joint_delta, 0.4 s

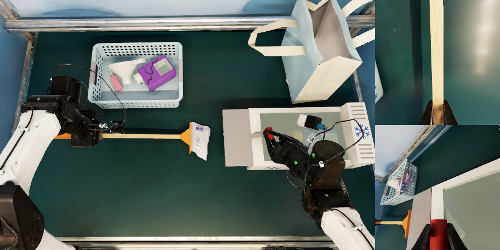R joints 2 73 25 17 -25 36, 345 -228 114, 77 44 -47, 1 -74 -67, 20. L joints 1 111 81 -60 11 90, 360 276 65, 1 -19 -98, -100 0 -2, 12. Camera 150 -1 853, 29 1 -96, 0 -100 -1

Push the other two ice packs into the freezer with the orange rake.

R492506502498488507480 L473502482516522461488
